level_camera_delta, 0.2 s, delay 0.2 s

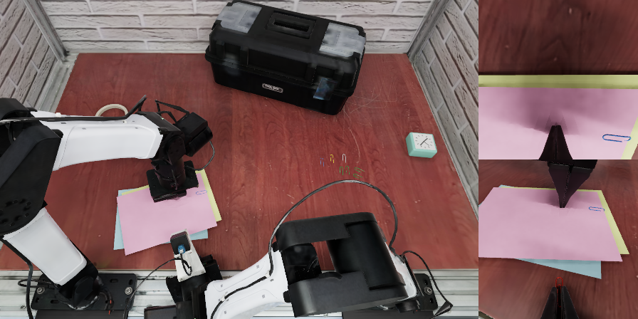R -105 694 194, -27 52 81, 94 -4 34, 7. L -148 687 332, -7 100 2, 95 6 31, 0. Camera 707, 0 85 53, 100 0 0

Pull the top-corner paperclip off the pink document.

R500464505503503504493 L497485497499501501500
